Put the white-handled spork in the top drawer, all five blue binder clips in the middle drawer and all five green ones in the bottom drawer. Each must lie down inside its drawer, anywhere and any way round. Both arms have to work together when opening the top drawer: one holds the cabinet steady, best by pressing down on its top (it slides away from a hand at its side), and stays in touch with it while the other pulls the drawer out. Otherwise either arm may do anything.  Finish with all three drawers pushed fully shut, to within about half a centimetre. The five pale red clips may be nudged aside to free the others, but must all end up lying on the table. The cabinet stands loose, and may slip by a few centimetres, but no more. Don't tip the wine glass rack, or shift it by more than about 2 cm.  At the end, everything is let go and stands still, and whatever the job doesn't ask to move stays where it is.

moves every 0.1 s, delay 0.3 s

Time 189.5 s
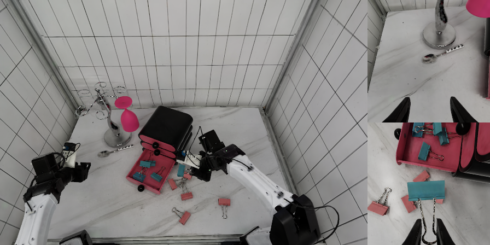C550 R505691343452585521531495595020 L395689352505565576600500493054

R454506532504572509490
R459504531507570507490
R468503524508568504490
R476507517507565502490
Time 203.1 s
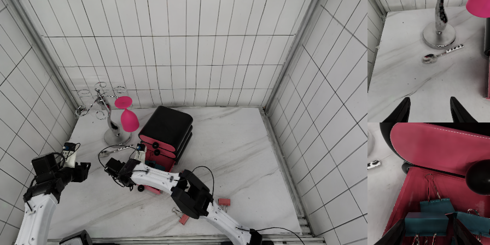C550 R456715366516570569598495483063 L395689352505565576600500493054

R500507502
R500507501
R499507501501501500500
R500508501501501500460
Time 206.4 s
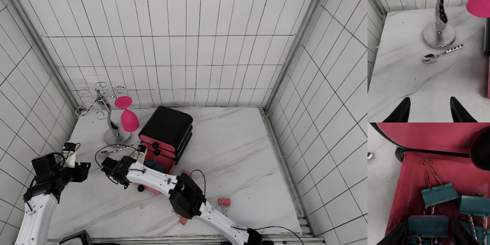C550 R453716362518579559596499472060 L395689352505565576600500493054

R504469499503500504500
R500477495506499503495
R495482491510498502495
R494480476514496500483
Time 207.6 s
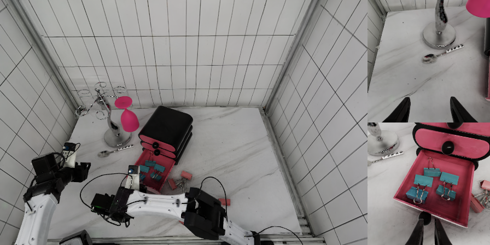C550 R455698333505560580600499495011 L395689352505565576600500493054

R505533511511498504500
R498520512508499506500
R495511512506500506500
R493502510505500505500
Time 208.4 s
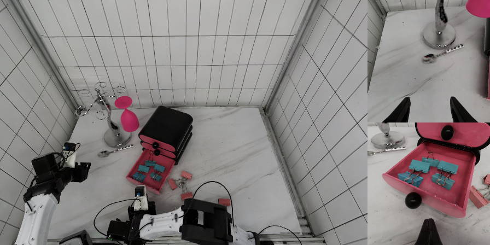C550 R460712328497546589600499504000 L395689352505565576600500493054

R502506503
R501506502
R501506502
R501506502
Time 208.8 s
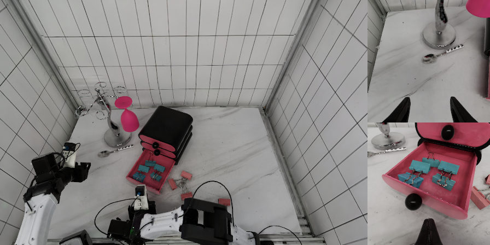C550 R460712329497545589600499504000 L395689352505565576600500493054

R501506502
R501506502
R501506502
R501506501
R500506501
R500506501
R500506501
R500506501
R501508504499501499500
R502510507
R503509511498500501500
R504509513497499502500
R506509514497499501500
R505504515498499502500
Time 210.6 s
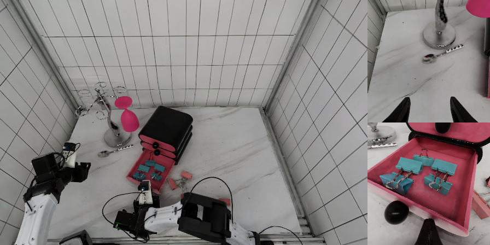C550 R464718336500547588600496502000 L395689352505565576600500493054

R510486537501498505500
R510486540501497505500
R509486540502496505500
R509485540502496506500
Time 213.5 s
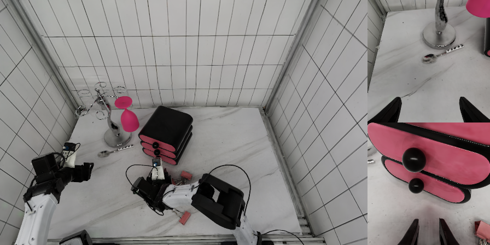C550 R474712357502547588600492502031 L395689352505565576600500493082

R492465479503503505519
R493468480503503505523
R495469482502503505514
R497473487502502505512
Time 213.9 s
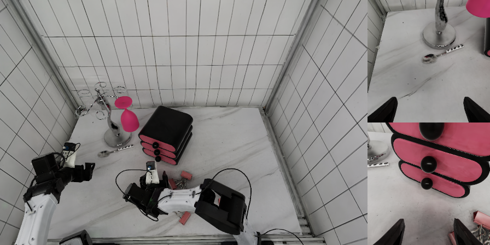C550 R470706350500546589600493503069 L395689352505565576600500493090

R499477491502502505505
R500481494503502505500
R499482496503502505500
R497487498502501506500
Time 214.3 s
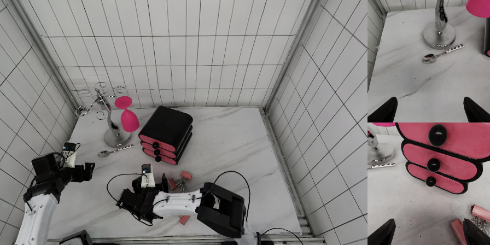C550 R467702345501546589600492503090 L395689352505565576600500493090

R496491500500500506500
R496491500500500506500
R496491500500500506500
R495491499500500506500
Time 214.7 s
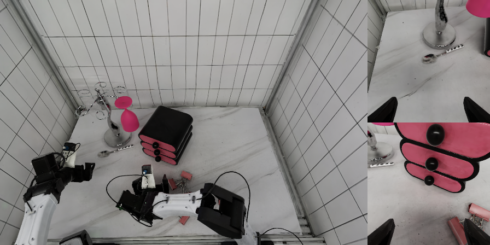C550 R468702344502546589600491502091 L395689352505565576600500493090

R495491499500500506500
R495491498500500506500
R495491499500500506500
R495491499500500506500
R496491499500500506500
R495491499500500506500
R495491499500500506500
R495491499500500506500
R495491498500500506500
R495491498500500506500
R496491499500500506500
R496491500500500506500
R496491500500500506500
R496491499500500506500
R496491499500500505500
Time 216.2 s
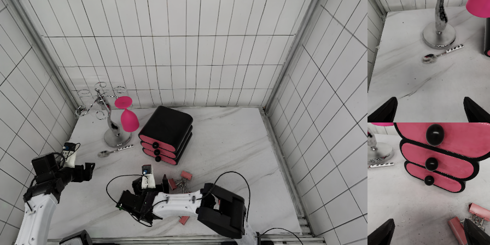C550 R468702345502546589600492502091 L395689352505565576600500493090

R496491499500500505500
R496491499500500505500
R496491499500500505500
R496491499500500505500
R497492500500500505500
R497493500500499504500
R498494500500499503500
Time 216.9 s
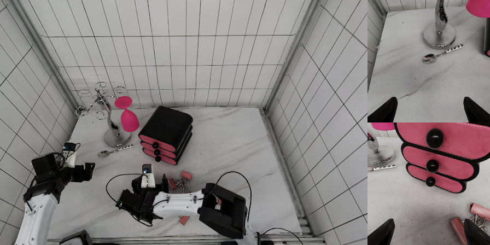C550 R467700344501546589600495502091 L395689352505565576600500493090

done
